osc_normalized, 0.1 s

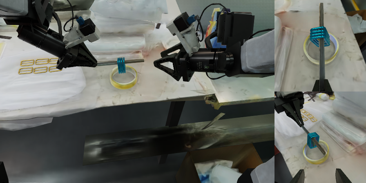R 359 -87 119, 43 82 -36, 87 -48 -5, 45. L 386 106 77, 8 -77 -63, -100 -6 -6, 7. Camera -74 -12 484, 66 -2 -75, 0 -100 3

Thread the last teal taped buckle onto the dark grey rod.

[0.001, 0.000, -0.002, 0.000, 0.000, 0.000, 0.00, -0.029, -0.016, 0.000, 0.027, 0.010, 0.115, 1.00]
